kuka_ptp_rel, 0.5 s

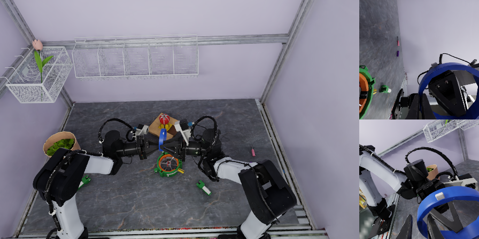R joints 25 95 43 54 -58 28, 307 -3 221, 13 99 1, 89 -11 -45, 21. L joints -20 111 47 61 63 -84, 347 16 159, 13 -99 -1, -3 -1 100, 6. Camera -106 -60 888, 63 -1 -78, -2 -100 -1

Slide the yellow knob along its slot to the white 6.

R: PTP_REL {A1 -7.97, A2 -5.01, A3 -5.26, A4 -4.67, A5 -8.24, A6 -3.01}
R: GRIP(21.3)
L: PTP_REL {A1 -1.06, A2 -2.10, A3 0.93, A4 -12.23, A5 -6.41, A6 5.71}
L: GRIP(0.0)
